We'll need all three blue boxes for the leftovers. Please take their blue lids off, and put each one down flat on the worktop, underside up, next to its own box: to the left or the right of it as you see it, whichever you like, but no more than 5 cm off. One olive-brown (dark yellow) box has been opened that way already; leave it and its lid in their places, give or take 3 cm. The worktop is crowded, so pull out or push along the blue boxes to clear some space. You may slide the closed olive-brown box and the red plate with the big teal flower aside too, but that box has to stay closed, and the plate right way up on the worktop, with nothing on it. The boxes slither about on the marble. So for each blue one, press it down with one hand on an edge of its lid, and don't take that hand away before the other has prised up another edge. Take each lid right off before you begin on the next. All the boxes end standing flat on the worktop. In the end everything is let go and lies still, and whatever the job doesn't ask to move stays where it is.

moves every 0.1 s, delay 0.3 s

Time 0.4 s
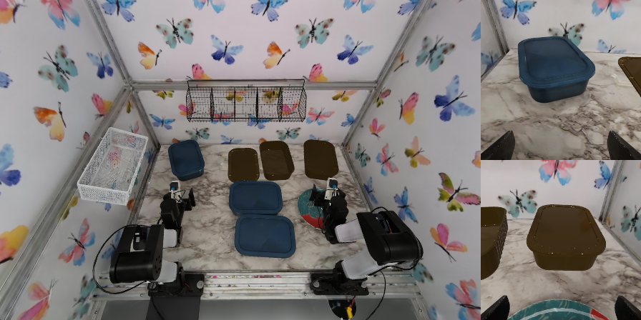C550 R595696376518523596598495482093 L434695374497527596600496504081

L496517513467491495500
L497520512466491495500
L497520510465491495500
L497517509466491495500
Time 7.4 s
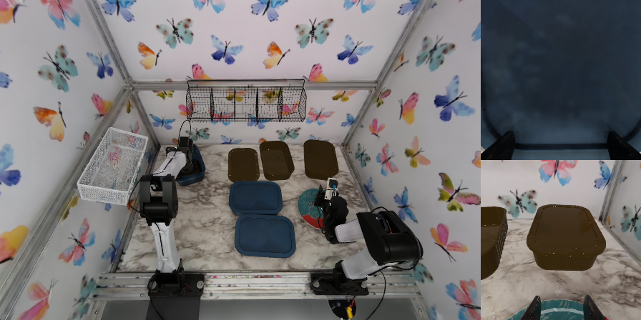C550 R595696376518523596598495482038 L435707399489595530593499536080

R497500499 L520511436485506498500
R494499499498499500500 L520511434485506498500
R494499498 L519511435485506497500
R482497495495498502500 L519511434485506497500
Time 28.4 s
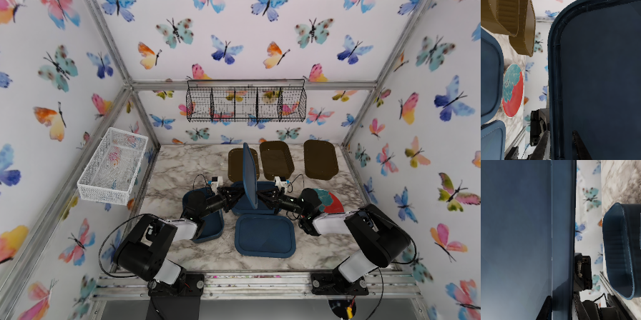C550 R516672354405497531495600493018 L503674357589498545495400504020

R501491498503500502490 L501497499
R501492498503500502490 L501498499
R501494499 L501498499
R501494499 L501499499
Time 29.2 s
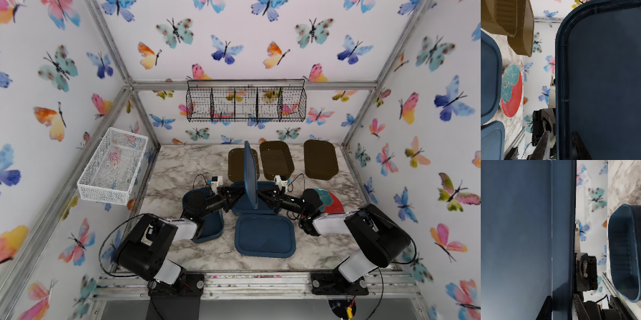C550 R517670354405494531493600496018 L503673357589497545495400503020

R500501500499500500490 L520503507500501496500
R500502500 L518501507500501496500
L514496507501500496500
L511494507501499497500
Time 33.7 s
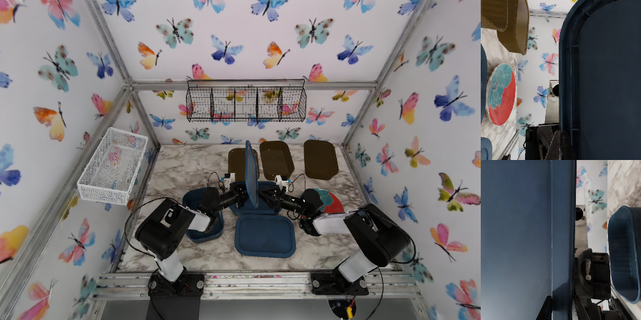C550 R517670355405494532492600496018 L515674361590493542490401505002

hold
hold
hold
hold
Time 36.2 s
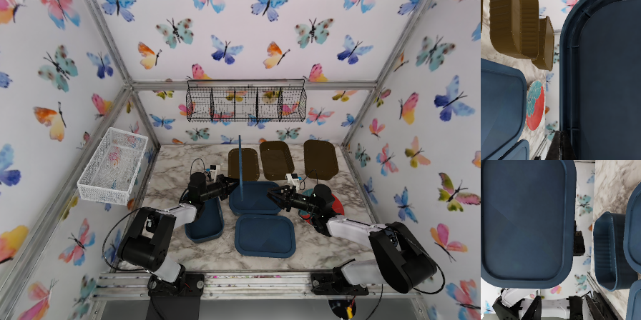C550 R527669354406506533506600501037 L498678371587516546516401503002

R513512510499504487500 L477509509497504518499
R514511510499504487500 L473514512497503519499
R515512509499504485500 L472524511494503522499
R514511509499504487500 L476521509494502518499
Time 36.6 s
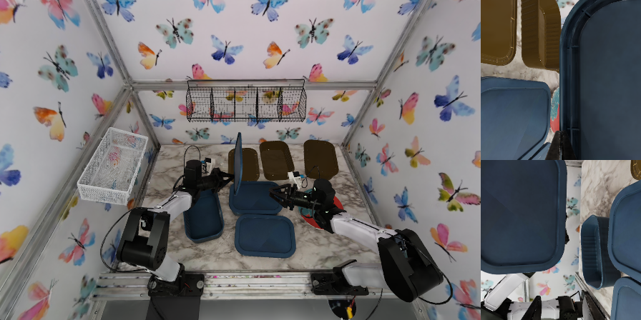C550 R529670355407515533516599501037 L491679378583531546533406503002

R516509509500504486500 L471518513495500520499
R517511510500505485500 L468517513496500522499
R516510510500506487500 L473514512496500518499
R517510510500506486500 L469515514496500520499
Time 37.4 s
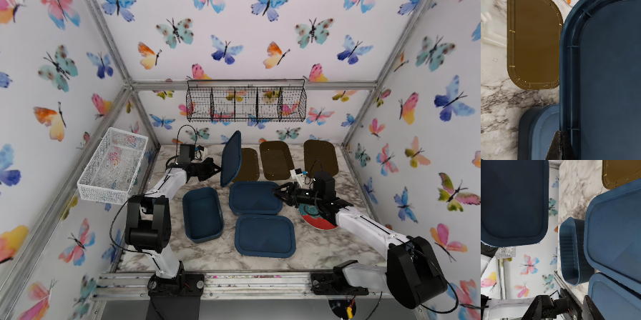C550 R533673356412534533536593502037 L476684392566560545567426501002

R518512508499505486500 L471512511496499518499
R519511509499505485500 L467513513496499520499
R520513509499506484500 L464515512495499522499
R518512509499505486500 L470512512495499518499
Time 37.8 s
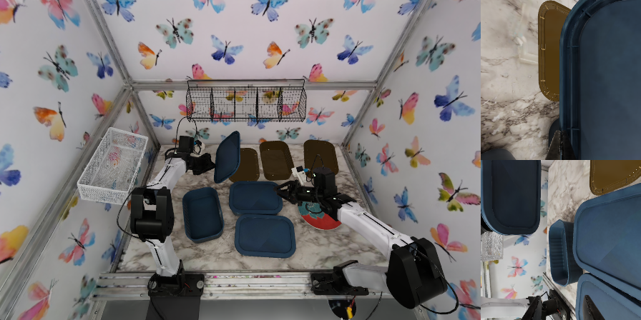C550 R535673358415541534545589503037 L469686398555570545579438501002

R520514509499505484500 L466512513495498520499
R521515509498505483500 L463514513495498522499
R519513508498505485500 L468511510496498518499
R520513508498505484500 L465512512496498520499
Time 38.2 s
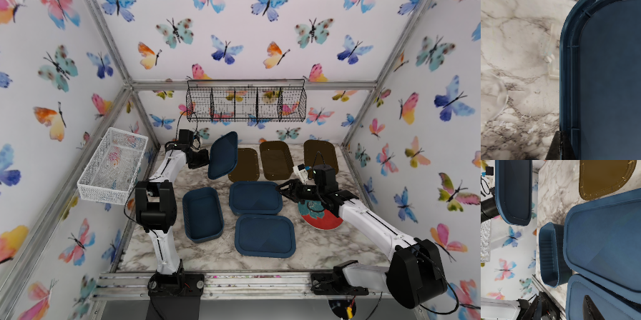C550 R537673359420549536553585504037 L461688405541579546589454500002

R522515508498505483500 L462513513495498522499
R520514507498505485500 L468509512496498518499
R521514507498505484500 L464511512495498520499
R522514507498505483500 L461513512495497522499
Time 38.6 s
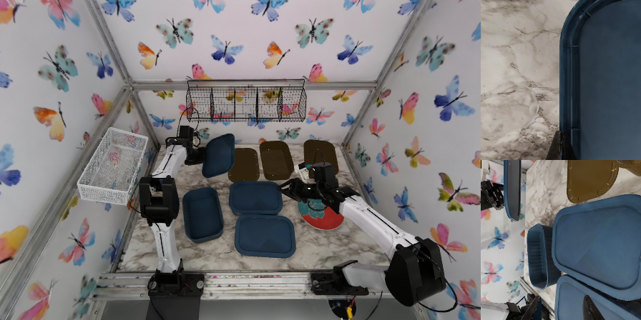C550 R540675360427557537563578504037 L452691412523586545597474500002

R520512507498504485500 L466509511496497518499
R521512506499504484500 L464513511495497520499
R522513505498504482500 L461514512495497522499
R519512505498504485500 L468511509496497517499
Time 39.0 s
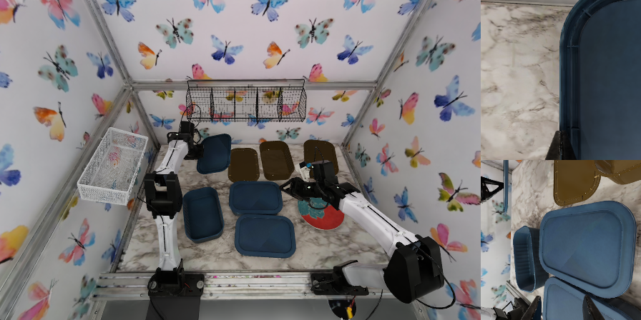C550 R543676361434564538571571503037 L445693420507588546600492500002

R521512506498504484500 L471522507495497514499
R522513505498504482500 L475530506495497512499
R519512504498503484500 L480525506496497509499
R519511504498503484500 L486531505497497506499
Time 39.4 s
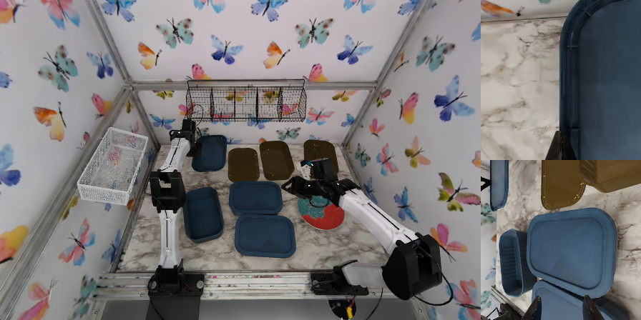C550 R545677363441571540578563503037 L438697426491588546600510500002

R520512503498503484500 L490530505499497503499
R519511503498503485500 L492525505500497502499
R520510503498503484500 L494529502499497501499
R519510503498503484500 L496530500498497501499
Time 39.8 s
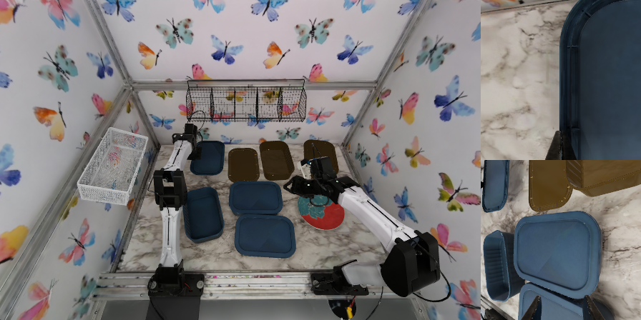C550 R548678364449576541584555502037 L434706428485589543598517499002

R519509503498503484500 L497529498498497501499
R517509502498503487500 L498523497498497501499
R518509501497503487500 L497519497498497501499
R517509501497503488500 L497517497499497501499
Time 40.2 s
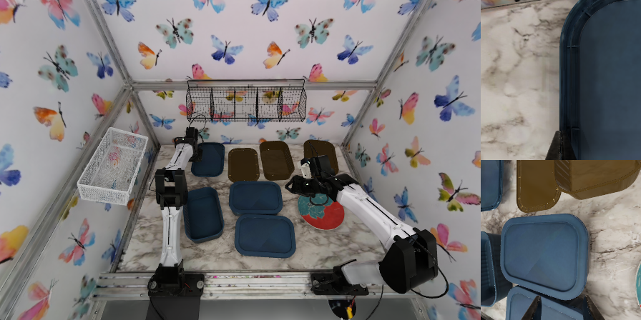C550 R550679365457580541588547502037 L434712430484588544598518499002

R517508502498503487500 L497517496498497500499
R517508501498503488500 L497519494497497500499
R516507501498502488500 L498516495498497500499
R516507501498502489500 L498516495498497500499
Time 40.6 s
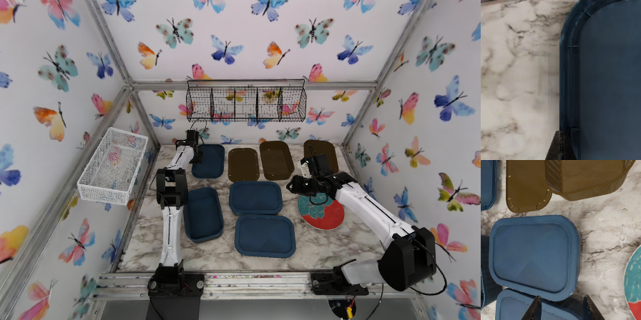C550 R552680365463583542591540501037 L434716431483588544598519500002

R516507502498502488500 L498517494497497500499
R515507501498503490500 L498513495497497500499
R513506501497503491500 L498511495497497500499
R512505500497503493500 L498510494497497500499
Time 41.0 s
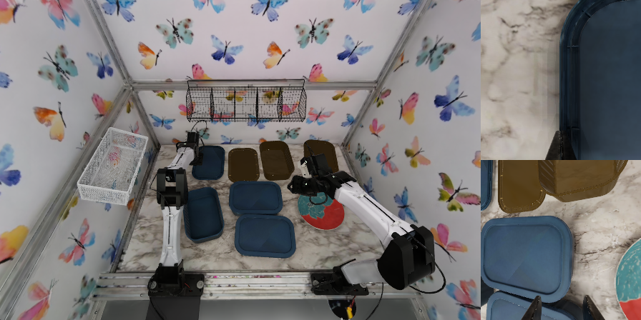C550 R553681366467585542594535502037 L434719431483588545598519500002

R512505500497502493500 L498509494497497500499
R512505499498502494500 L498508494498497500499
R511505499498502494500 L498508494498497500499
R511505499498502494500 L498508494497497500499
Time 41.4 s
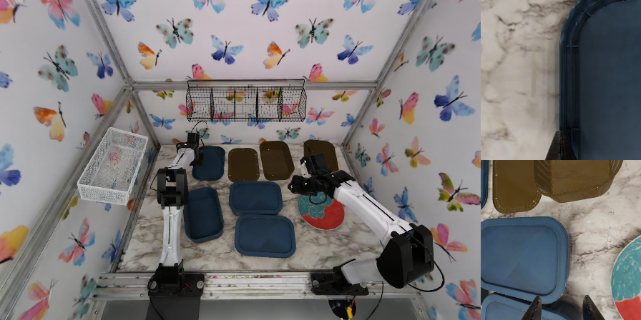C550 R554681366470586542595533501037 L434720431483588544598519500002

R511505500498502494500 L498506494497497500499
R512505500498503494500 L498506494497497500499
R512505499498503494500 L498506494497497500499
R511505499498503494500 L498506494497497500499
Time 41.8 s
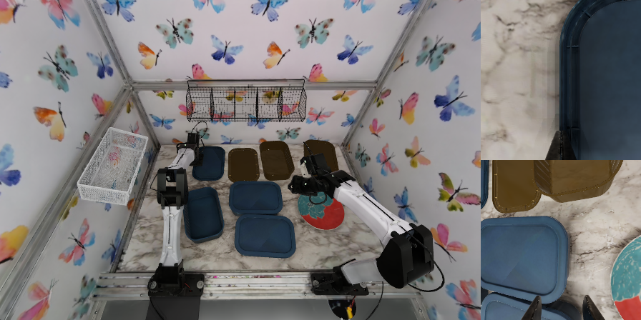C550 R554681366470586542595532501037 L434721431484588545598518500002

R511505499498503494500 L498506494497497500499
R511505499497502494500 L498506494497497500499
R511505499497503494500 L498506494497498501499
R511505499497503494500 L498505495
R511505500498503494500 L498505495
R511505500498503495500 L498505495
R511505500498502495500 L498505495
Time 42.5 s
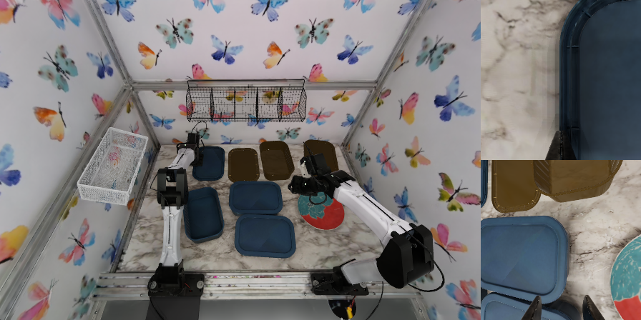C550 R554681366470586542595532502037 L434721430483588544598518501002

R511505500498502495500 L498505495
R511505500498502495500 L498505496
R511505500498503495500 L498505496
R511505500498503495500 L498505496
R510505500498502495500 L498505496
R510505499497502495500 L498505496
R510505499497502495500 L497505496
R509504500498502496500 L498505496498500501519
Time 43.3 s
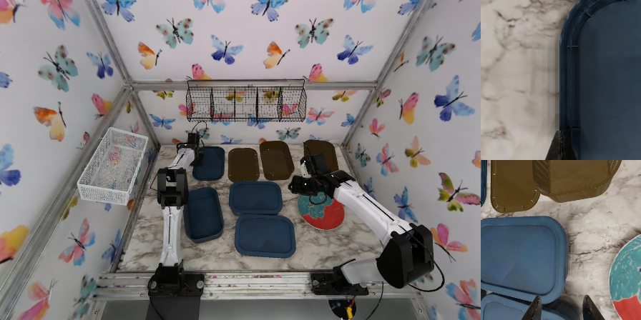C550 R554681366471586542595531501037 L434721430483588544598518502002

R509503500498502496500 L498504496498500501519
R509503501498502496500 L497494496498500501514
R509503500498502496500 L498482498
R508503500498502496500 L499462493
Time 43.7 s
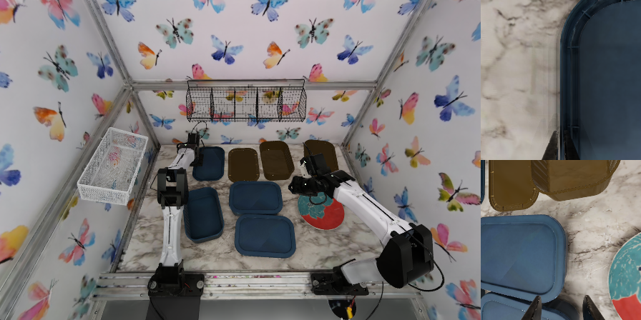C550 R554682366471586541595531501037 L433721430482588543598519502013

R508503500498502496500 L501444490
R508503501498502496500 L505433480
R509503501498502496500 L509416474504500499500
R509503501499502496500 L509425482506500499500
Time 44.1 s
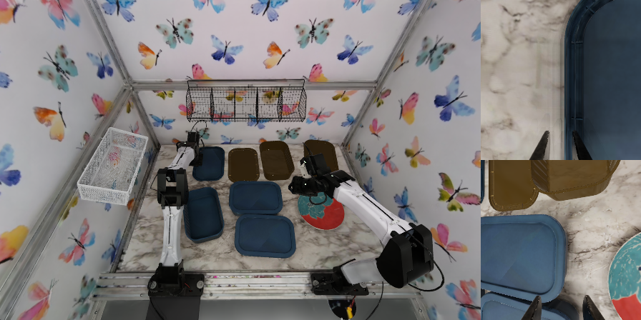C550 R554682366471586541595531501037 L433719429481589541598520502020

R509502500499502496500 L513439476506499498500
R508503500499502496500 L515461469503498498500
R509503500499502496500 L516474464500498498500
R509503501499503496500 L520474465502497498500
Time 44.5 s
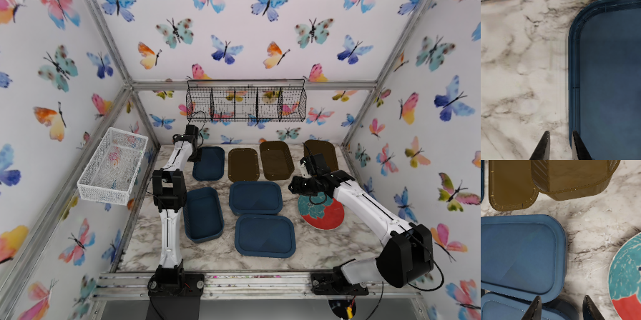C550 R554682366471587541595531501037 L435702423481589541598520502020

R509503501499503496500 L521471466504495497500
R509503500498503496500 L522472463505494497500
R509503501498503496500 L515474476506495497500
R509502501498503496500 L515477476506495497500
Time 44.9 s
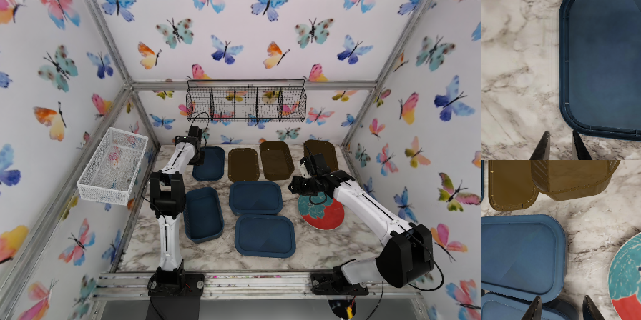C550 R554682366472587541595531501037 L440698411481591536598520502020

R509503501498503496500 L516479473506494497500
R509503500498503496500 L519481464505493498500
R509503500498502496500 L516479474506495498500
R509503500498502496500 L517477475506495497500
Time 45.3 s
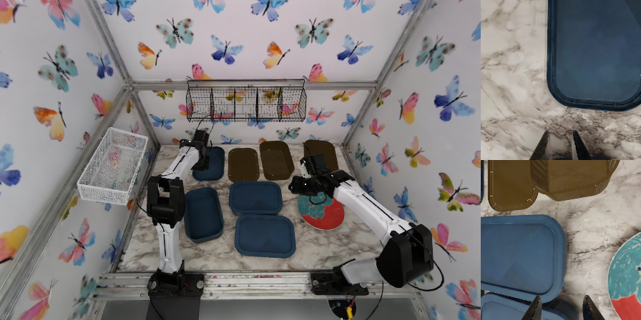C550 R554682366472587541595530501037 L447696402480591536598519505020

R509503500498502497500 L515480471505494497500
R508503500498502497500 L517483462504493497500
R508503500498502497500 L513483471504494497500
R507503500498502497500 L514483470504494497500
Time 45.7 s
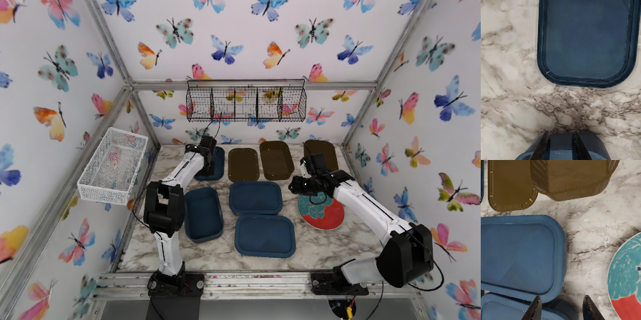C550 R554682366472587541595530501037 L453694392479591536598519509020

R507503500498502497500 L514485468503493497500
R507503500498502497500 L516487459502492498500
R507503500498502497500 L513486469502494498500
R507503500498502497500 L512486469503494497500
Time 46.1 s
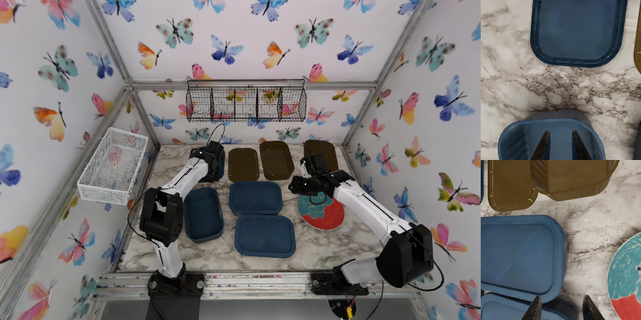C550 R554682366472587541595530501037 L459692383479591536598518513020

R507502500499502497500 L511487466502493497500
R506502500499502497500 L514488458502492498500
R505501500 L512487467502494498500
R504500501 L511490467502493498500
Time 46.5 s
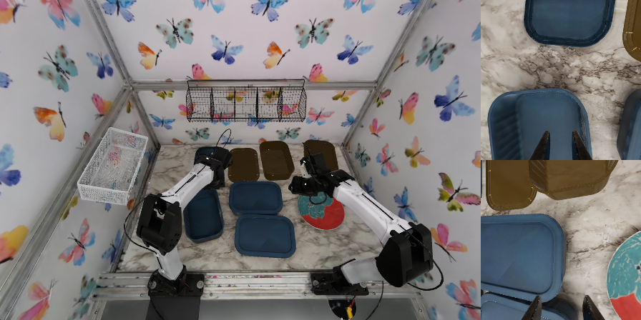C550 R555682366473587541596530501037 L465690374478591535597517516020

R503500501 L508493466501492498500
R503500501 L509494462501492498500
R503501500 L507493469501494498500
R502501500 L503496475502495498500
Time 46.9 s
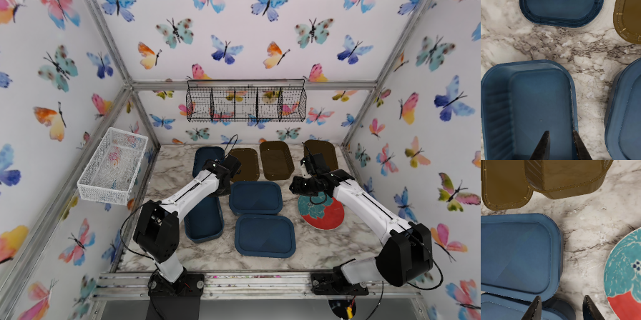C550 R555682366474588540596528500037 L472689364478591535597516520020

R502501501 L500500479501495499500
R502500501 L499503480501496500500
L502501482502497499500
L500500485502497499500
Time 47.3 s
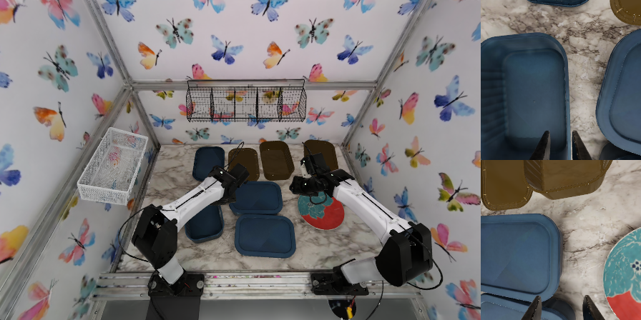C550 R555682366475588540596528500037 L476690356478592533596515523020

L499497489502497498500
L498496491503497498500
L498497491503498498500
L499499491502499498500
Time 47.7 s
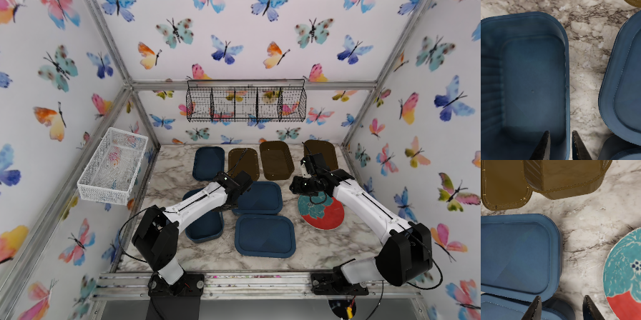C550 R555682366475588540596528500037 L478692351476592532596517524020

L499499492502499498500
L499497494503499498500
L498495495502499498500
L497494497502499498500
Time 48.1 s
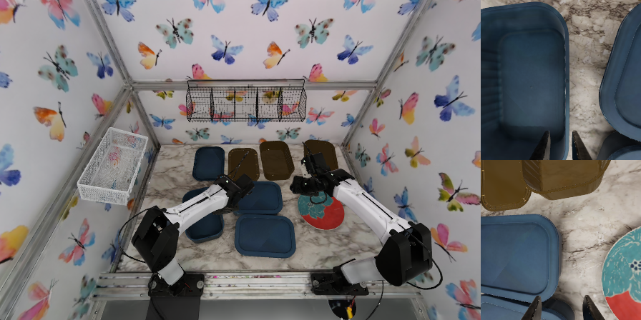C550 R556682366475588540596527499037 L478694349476592532595516525020

L496493498502499498500
L496493498502499498500
L496493497502499498500
L497493497502499498500
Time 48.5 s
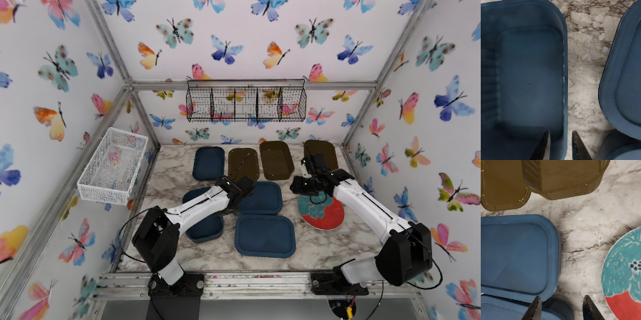C550 R556682366475588540596527499037 L479695348476592532595516526020

L496493497
L496493497
L496493498
L496493498
L496493497
L497493497
L496493497
L496493498
L496493497
L496493497
L496493497
L496493498
L496493497
L497494498
L497496498
L497497498
L497497498
L497497498
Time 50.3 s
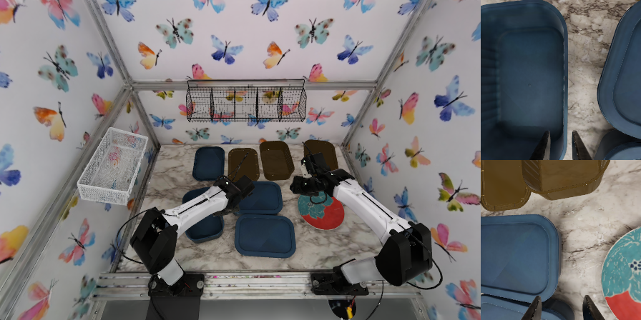C550 R556682366475588540596527499037 L479694348477592533595515526020

L498503496501500500512
L500510495501500500512
L503522493501500500507
L507528493
L507522496
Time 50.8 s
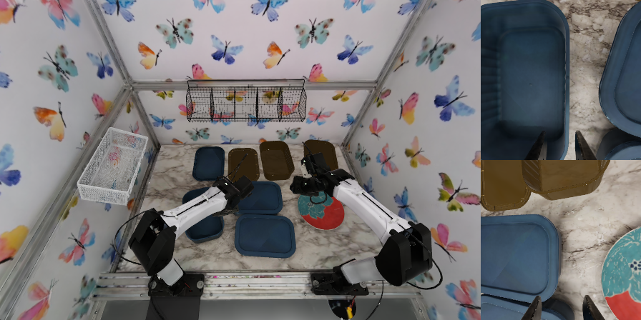C550 R556682366475588540596527499037 L478694347477591533595515526028

L506520502
L504519506
L502519505
L500519505
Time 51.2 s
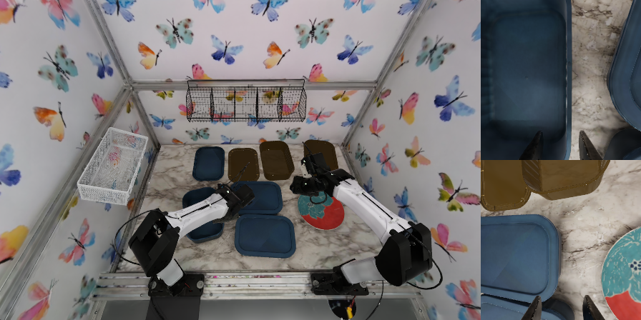C550 R556682366475588540596527499037 L478701344477591533595515526032

L500517506
L499516506
L498515507
L497513506
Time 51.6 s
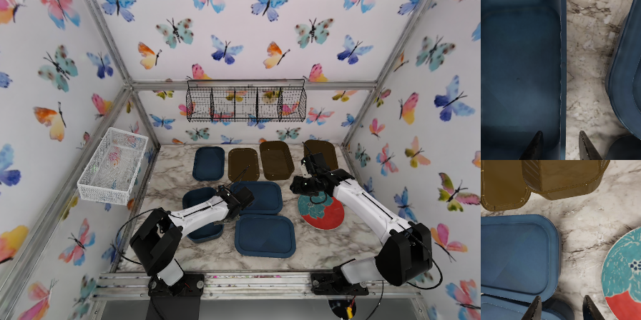C550 R556682366475588540596527499037 L479705345478591535596513526032

L497513505
L497514505
L496514504498501502500
L496512503498501503500
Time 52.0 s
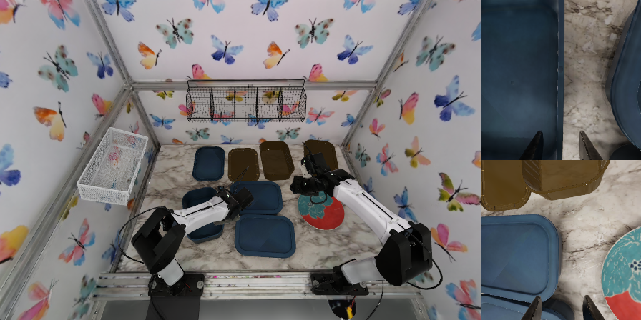C550 R556682366475588540596527499037 L479708346479591535596512527032

L497509502498501502500
L498507502498501502500
L498507501498501502500
L497507501498501503500
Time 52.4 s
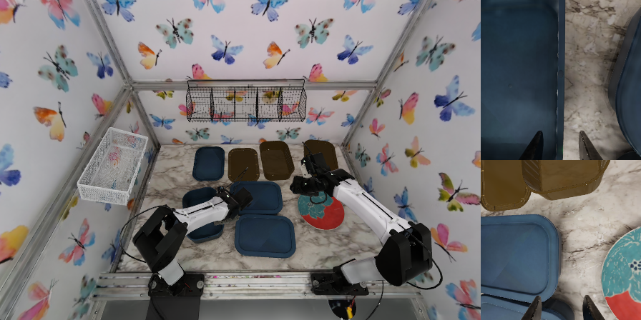C550 R556682366475588540596527499037 L479710347479591535595512527032

L498507501498501503500
L498507501498501503500
L498506501498501502500
L498506501498501502500
L498506501498501502500
L498505501498501502500
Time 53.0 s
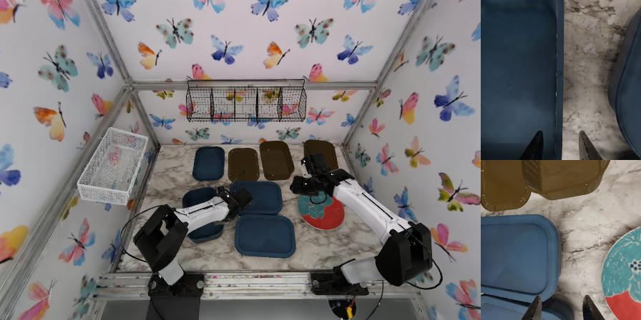C550 R556682366475588540596527499037 L479710347479591535595512527032

L498506501498501502500
L498506501498501502500
L498505501498501502500
L498505501498501502500
L498506501498501502500
L498506501498501502500
L498506501498501502500
L498505501498501502500
L498506501498501502500
L498505501
L498504501
L499504501
L499504500
L499504500
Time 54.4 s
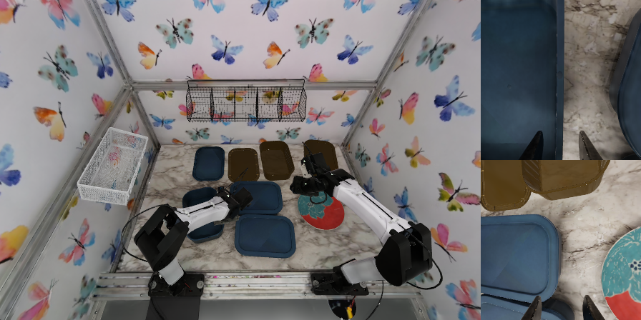C550 R556682366475588540596527499037 L478710347478591535595513527032

L499504500499501501468
L499504500499501501468
L499504500499501501488
L499504500499501501495
L499504500499501501495
L499504500499501501495
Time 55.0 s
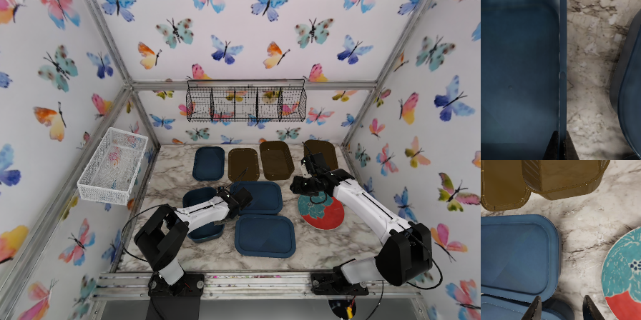C550 R556682366475588540596527499037 L478710347478591535595513527005

L499504500
L499504500
L496504502
L494503503
L483502509499498501495
L474501512498497501495
L465500516498496501495
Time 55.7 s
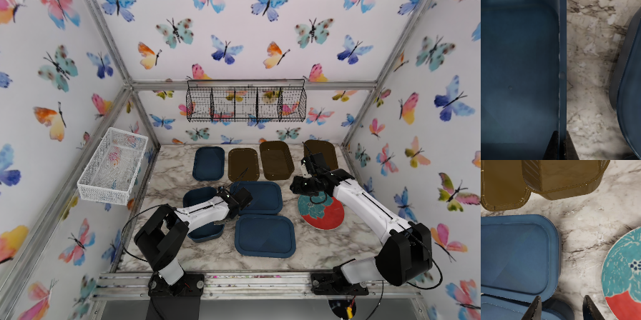C550 R556682366475588540596527499037 L478710348478591535596513526005

L462499516497497501495
L461498515497498501495
L463497516497499500495
L464496517
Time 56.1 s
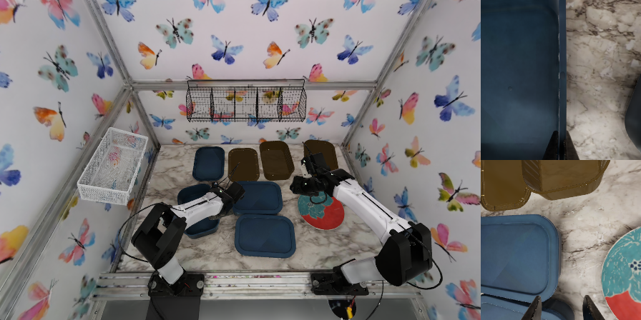C550 R556682366475588540596527499037 L470711354476591535594513531005

L466495519498503499495
L478495515499505499495
L479495518500507499495
L478495522500508498495
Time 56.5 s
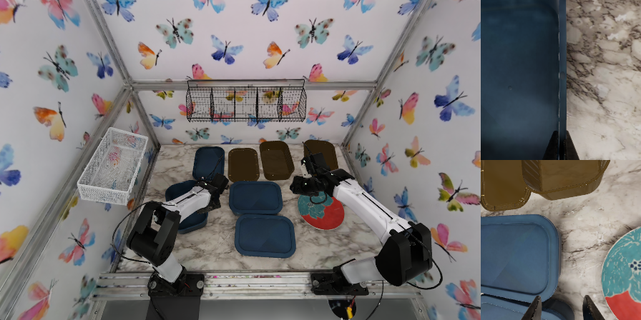C550 R556682366475588540596527499037 L458711359473591532592515536005

L479495522501506498495
L478495526501507498495
L480495530501509498495
L483495529502508497495
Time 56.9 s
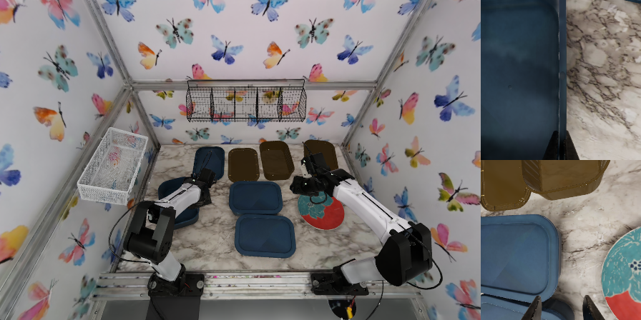C550 R556682366475588540596527499037 L446711364473591531593516534005

L483495533502509498495
L485495538502512498495
L489495536502511498495
L488496539502512498495
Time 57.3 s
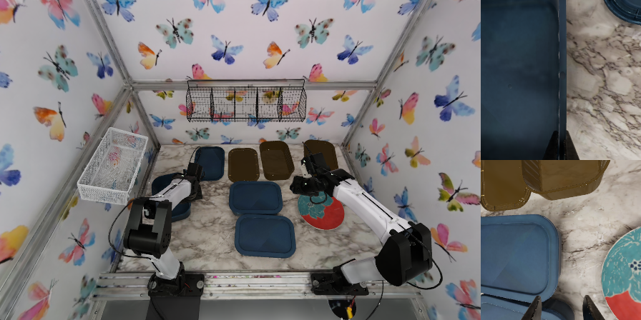C550 R556682366475588540596527499037 L437711370475592531594516530005

L489496540502513498495
L491495538502511498495
L492496541502511498495
L495496543502510498495
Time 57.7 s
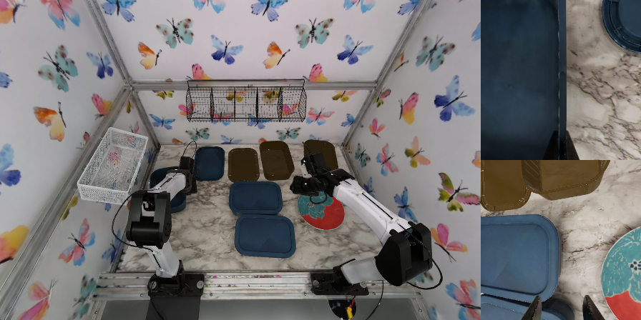C550 R556682366475588540596527499037 L431711380477592532596516522005

L498495539502509498495
L500496540502508497495
L502497541501507497495
L502496538502506497495
